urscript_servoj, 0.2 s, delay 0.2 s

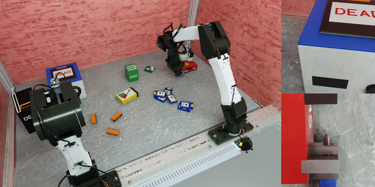R joints 8 128 103 -66 18 96, 427 -297 39, 1 -31 -95, -100 -4 0, 34. L joints 2 85 21 47 -2 -1, 392 326 123, 96 7 -28, 8 -100 1, 94. Camera -322 261 701, 68 -30 -67, -41 -91 -1
servoj([0.1403, 2.2398, 1.7935, -1.1524, 0.3082, 1.6781]) # right
rq_move(162) # right
servoj([0.0368, 1.4819, 0.3744, 0.8270, -0.0419, -0.0204]) # left
rq_move(0) # left

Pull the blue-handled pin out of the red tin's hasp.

servoj([0.1315, 2.2466, 1.7748, -1.1229, 0.3037, 1.6702]) # right
